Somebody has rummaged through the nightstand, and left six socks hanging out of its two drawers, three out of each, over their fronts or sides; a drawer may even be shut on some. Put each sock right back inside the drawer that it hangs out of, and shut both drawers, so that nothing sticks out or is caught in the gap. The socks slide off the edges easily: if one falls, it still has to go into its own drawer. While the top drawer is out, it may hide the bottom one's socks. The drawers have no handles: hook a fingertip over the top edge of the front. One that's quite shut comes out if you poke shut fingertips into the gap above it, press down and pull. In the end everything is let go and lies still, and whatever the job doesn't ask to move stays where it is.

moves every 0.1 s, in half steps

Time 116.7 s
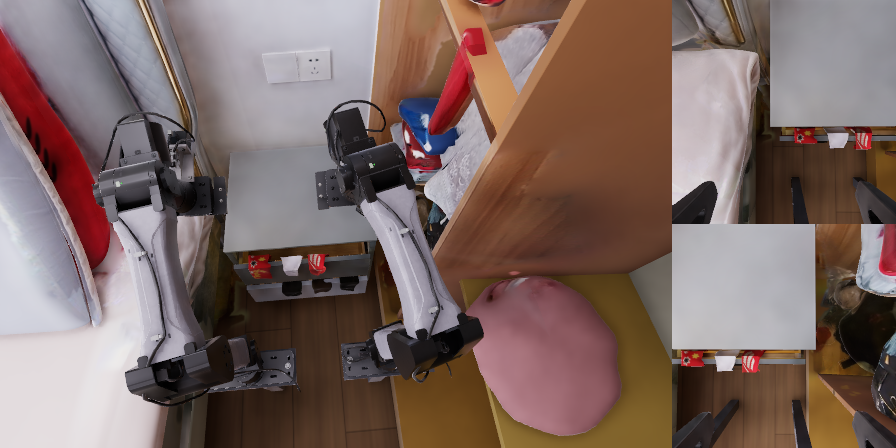C562 R506658351493590544599502511092 L431653345496587549600500508092

R516492502 L520522498498512504478
R534484503 L540544498495524510478
R540478504 L551550495497530512488
R542470502 L553544495500534516500
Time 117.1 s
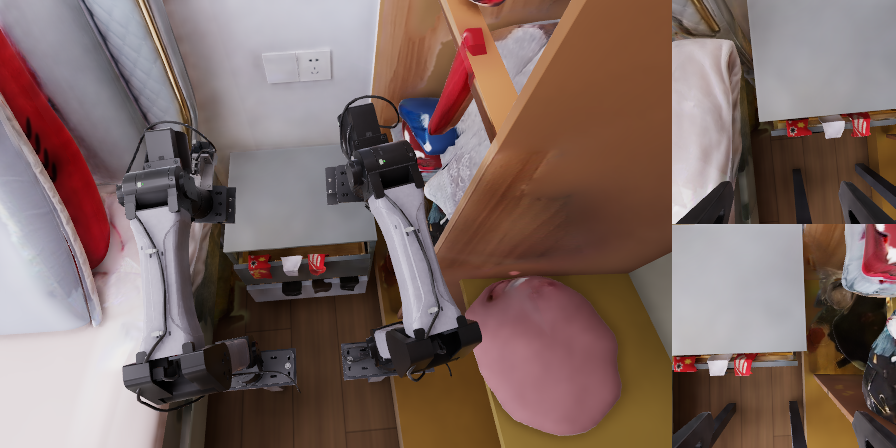C562 R511657352495589545600501508092 L437660344500590544600500499071

R538470498498492500500 L551538497506534519500
R535474494498492500500 L546536499504532517500
R535476492496490502500 L546540501504532517500
R535474492496490502500 L546542503504534519500
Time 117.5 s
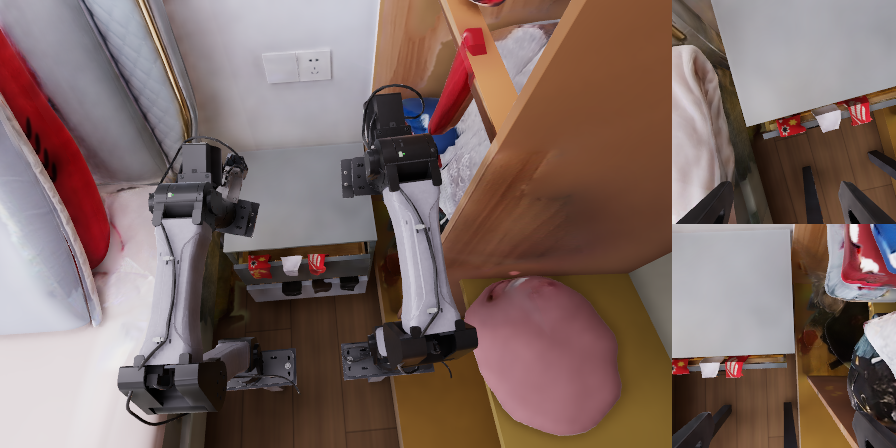C562 R518653353496589546600501507092 L445668343502591542598506482071

R533476493496490502500 L544540501504532517500
R515484489496490502500 L546542501504532517500
R499492486496490502500 L548542501504534517500
R493496487496490502500 L546540501504532517500
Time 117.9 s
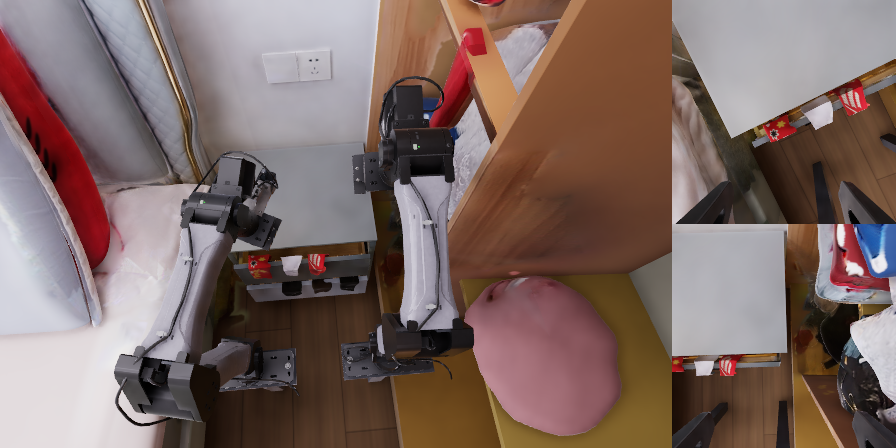C562 R523650354495589545600501509092 L456679343504592539591512461071

R493494489498494502500 L546542501504534517500
R495494491498494502500 L548544503504534517500
R495492491 L544544503503532514500
R495494493 L548548503503532514500
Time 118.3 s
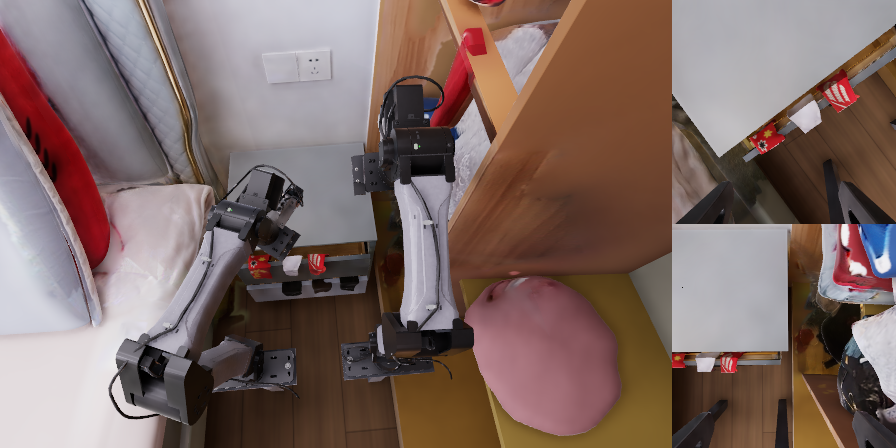C562 R522650353494589545599501511092 L464687342505593538582518446071

R496498496 L550554505500534516500
L548554503498532516500
L550558503498534516500
L550558503498534518500
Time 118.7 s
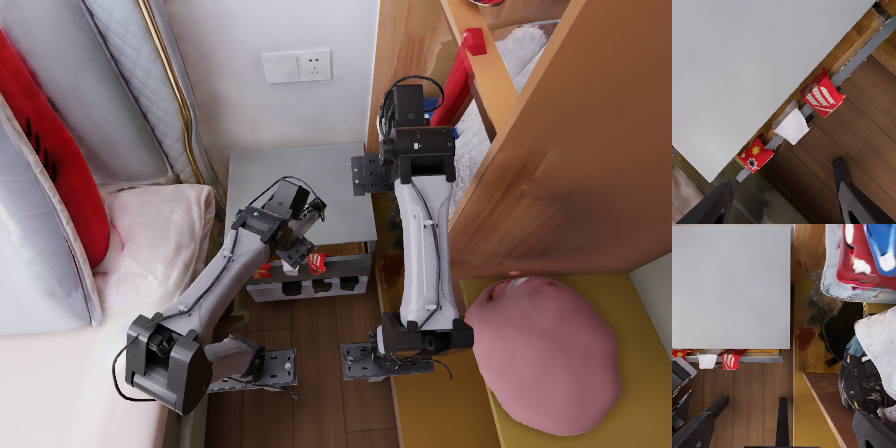C562 R522650352493590544599502512092 L473696341505594535570521432071

L548556503498532516500
L550558503498534516500
L550560503498536516500
L546556501498534516500
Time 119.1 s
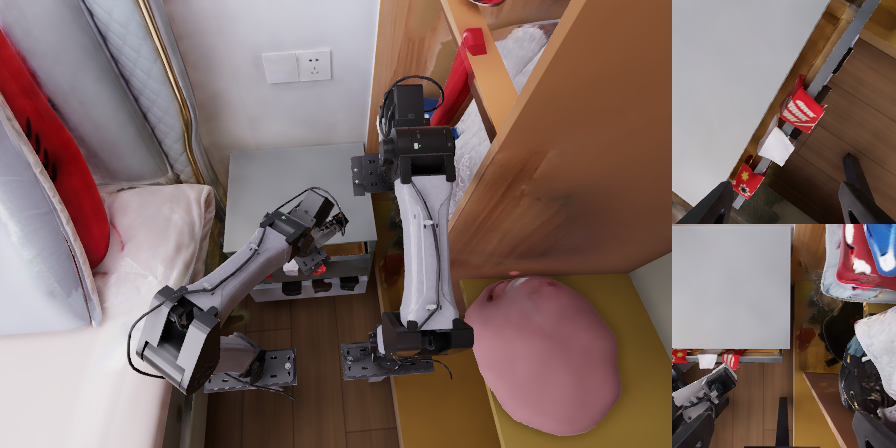C562 R522650352493590544599502512092 L482705341505595531556523420071

L548558499498534516500
L550560499498536516500
L548556499498534516500
L548560499496536518500
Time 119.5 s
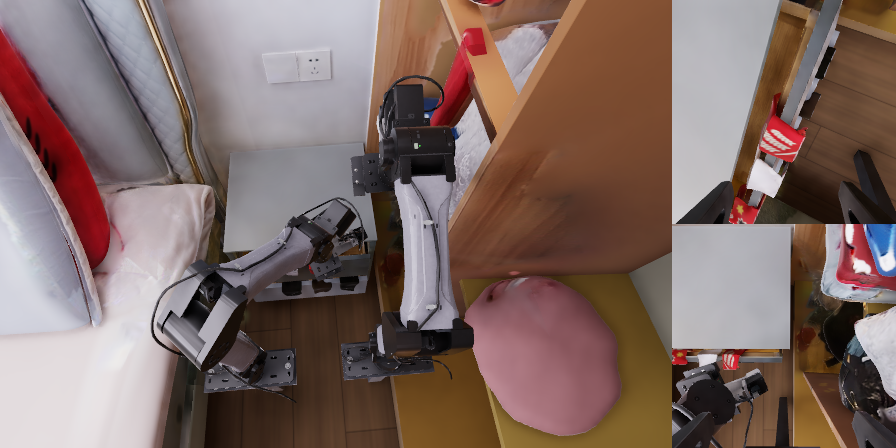C562 R522650352493590544599502512092 L490714341504596528539524411071

L546558499496534516500
L546554499498532516500
L534534501501524510500
L530522505501522508500
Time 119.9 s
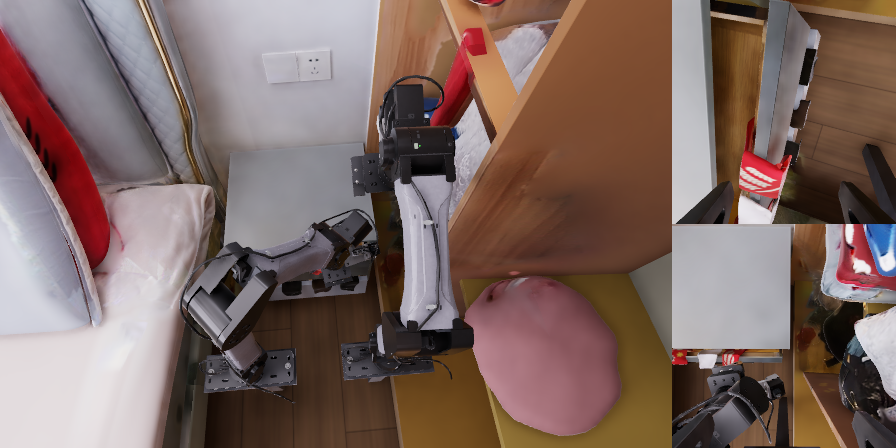C562 R522650352493590544599502512092 L497723339501597525525524406071

L527516509501520508500
L527520507501518508500
L528518505501518508500
L524512504501516506500
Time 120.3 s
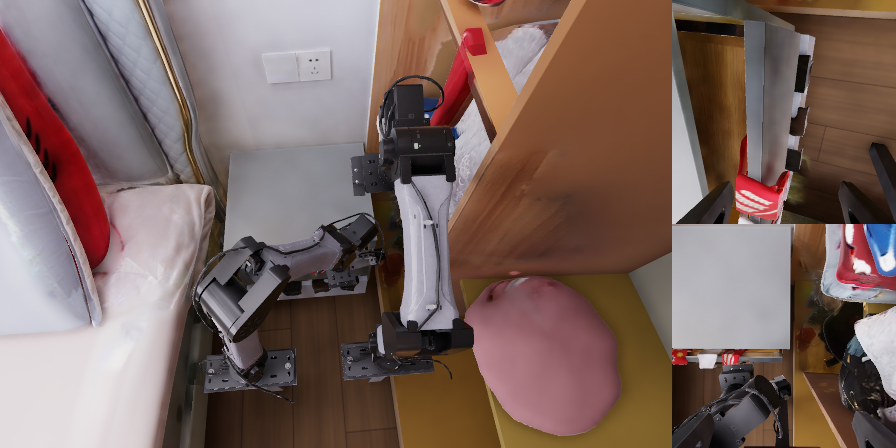C562 R522650352493590544599502512092 L500727339501597524517523404071

L521508506501514506500
L519508506501512506500
L519508506501512506500
L518510504501512506500
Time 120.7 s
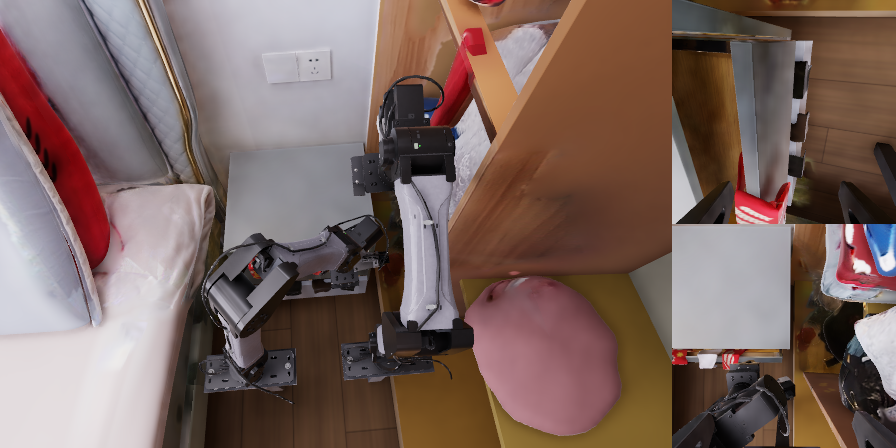C562 R522650352493590544599502512092 L502729340500597524512523404071

L514506503501510506500
L510502503502508504500
L508498505502506504500
L508496505
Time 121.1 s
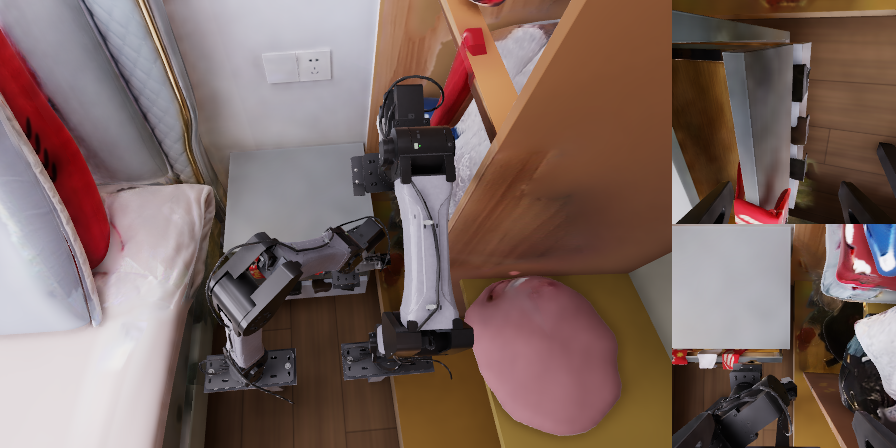C562 R522650352493590544599502512092 L503730340500597524510524403071

L506496505
L506498503
L502500500
hold
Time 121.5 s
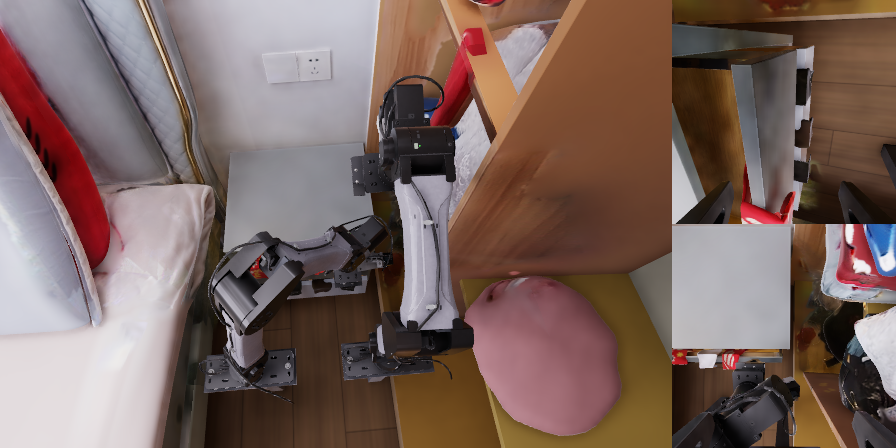C562 R522650352493590544599502512092 L505730341501597525508525404071

L496500498
L496500498
L496500496
L494500495
L494500495
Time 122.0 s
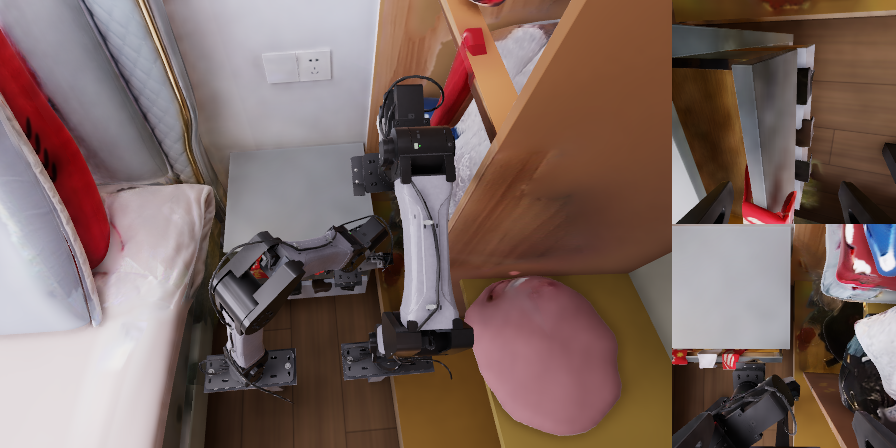C562 R522650352493590544599502512092 L505730341500597525508525404071

L496500496
hold
hold
hold
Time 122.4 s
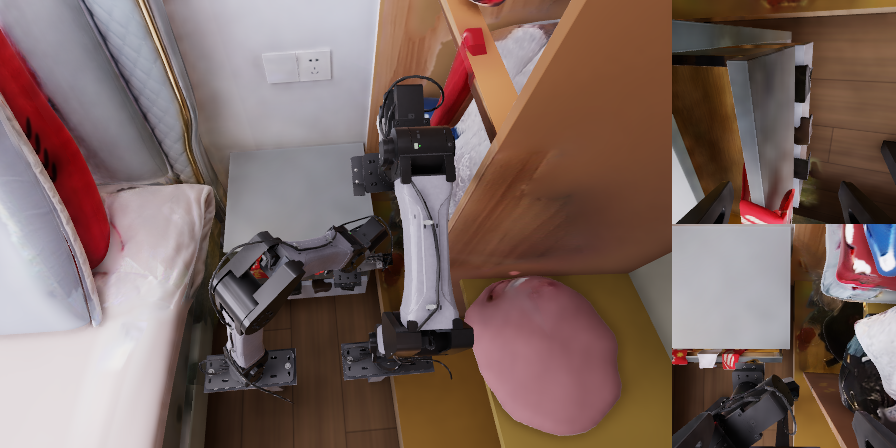C562 R522650352493590544599502512092 L504730340499597525508525403071

hold
L499510506
L499520510
L501530514
L500536518
L504532521
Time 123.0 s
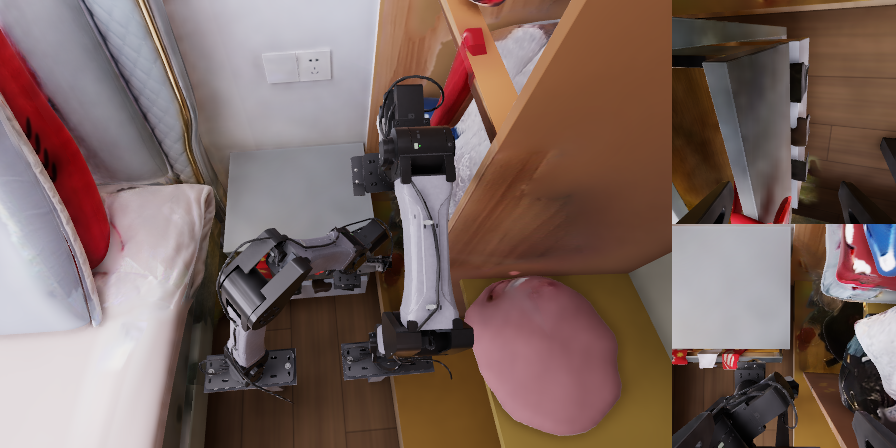C562 R522650352493590544599502512092 L504733340497597523506523403071

L504528521503498494500
L500528520503498494500
L498528520503496494500
L498530518503498494500
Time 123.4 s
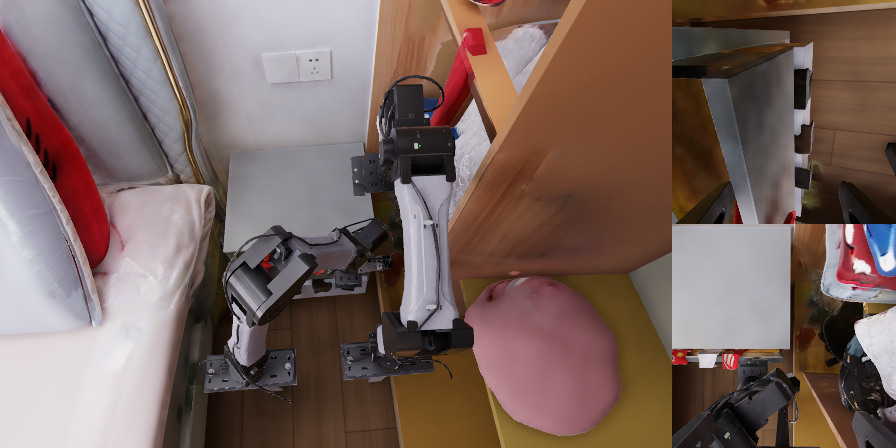C562 R522650352493590544599502512092 L505736342498597524506524403071

L495536514
L493538507
L494542503
L494544495
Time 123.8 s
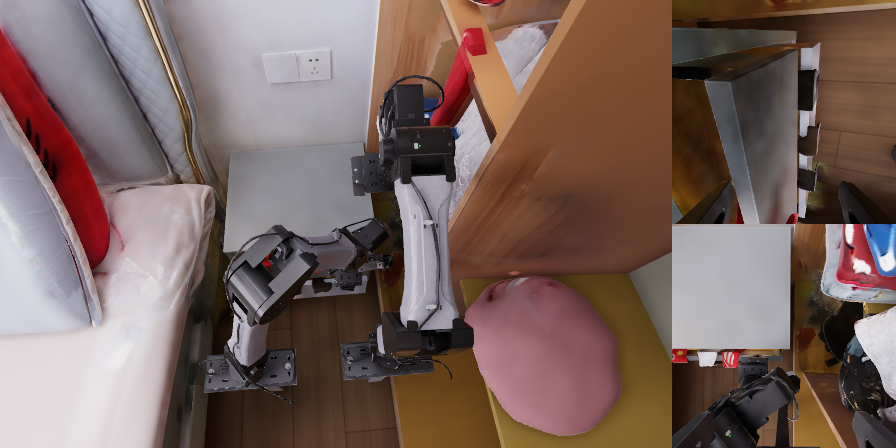C562 R522650352493590544599502512092 L505736343498596526506527404070

L493548487494498495500
L495548471494498495500
L497546455492498497500
L494546439488498497485
